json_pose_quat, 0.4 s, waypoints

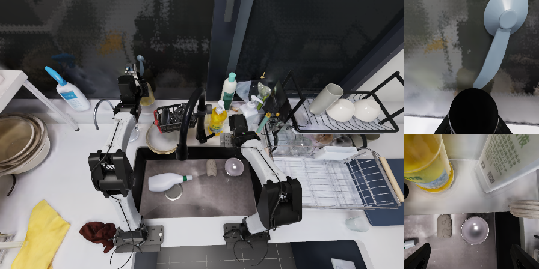R 401 -200 320, 47 -12 -87, -5 -99 11, 94. L 630 257 476, 96 6 -29, 7 -100 1, 42. Camera -3 4 1079, 50 -5 -87, -3 -100 4
{"right": {"position": [0.401, -0.200, 0.320], "rotation": [0.059, 0.967, -0.010, 0.246], "gripper": 0.094}, "left": {"position": [0.630, 0.257, 0.476], "rotation": [0.017, -0.802, -0.032, -0.597], "gripper": 0.042}}

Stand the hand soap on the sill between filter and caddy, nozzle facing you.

{"right": {"gripper": 0.095}, "left": {"position": [0.631, 0.259, 0.425], "rotation": [0.018, -0.828, -0.031, -0.560], "gripper": 0.000}}
